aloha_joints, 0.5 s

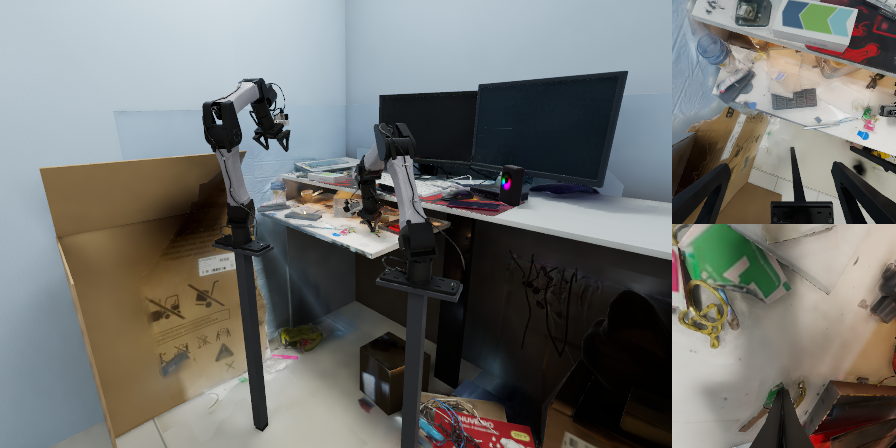R joints 42 125 92 -47 10 -46, 351 -28 16, 22 -2 -98, 97 -6 22, 0. L joints 12 77 99 -83 6 12, 282 354 317, 48 2 -88, -2 -100 -3, 92. Camera -828 -527 450, 83 46 -31, 48 -88 -2
[0.204, 1.344, 1.731, -1.450, 0.099, 0.209, 1.00, 0.728, 2.190, 1.614, -0.828, 0.170, -0.799, 0.00]

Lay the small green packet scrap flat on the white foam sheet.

[0.204, 1.344, 1.731, -1.450, 0.099, 0.209, 1.00, 0.763, 2.166, 1.565, -0.821, 0.176, -0.767, 0.00]
